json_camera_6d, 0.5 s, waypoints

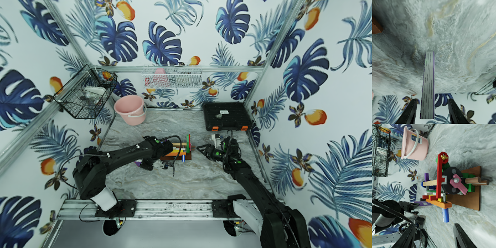R 85 150 707, -79 -12 60, 47 50 73, 50. L -239 232 726, -50 46 73, -17 77 -61, 41. Camera 808, 0 -63 -78
{"right": {"position": [0.085, 0.150, 0.707], "rotation": [0.390, -0.855, 0.343, 0.468, 0.505, 0.726], "gripper": 0.050}, "left": {"position": [-0.239, 0.232, 0.726], "rotation": [0.851, 0.430, 0.303, -0.175, 0.775, -0.607], "gripper": 0.041}}

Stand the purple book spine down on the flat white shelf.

{"right": {"position": [0.085, 0.149, 0.707], "rotation": [0.390, -0.856, 0.340, 0.467, 0.502, 0.728], "gripper": 0.051}, "left": {"position": [-0.238, 0.234, 0.736], "rotation": [0.847, 0.439, 0.299, -0.180, 0.767, -0.616], "gripper": 0.042}}
